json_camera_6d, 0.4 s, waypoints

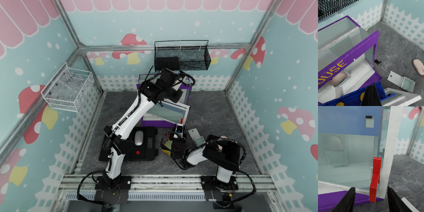R 128 129 828, 20 -77 61, 98 14 -15, 46. L 105 -70 729, 54 -4 84, 72 54 -43, 0. Camera 881, -1 -62 -78
{"right": {"position": [0.128, 0.129, 0.828], "rotation": [-0.029, -0.626, -0.779, 0.979, 0.141, -0.150], "gripper": 0.046}, "left": {"position": [0.105, -0.070, 0.729], "rotation": [0.438, -0.839, -0.324, 0.720, 0.543, -0.432], "gripper": 0.000}}

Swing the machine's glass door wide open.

{"right": {"position": [0.129, 0.127, 0.824], "rotation": [-0.016, -0.621, -0.783, 0.979, 0.149, -0.138], "gripper": 0.046}, "left": {"position": [0.105, -0.070, 0.729], "rotation": [0.439, -0.839, -0.323, 0.720, 0.543, -0.432], "gripper": 0.000}}
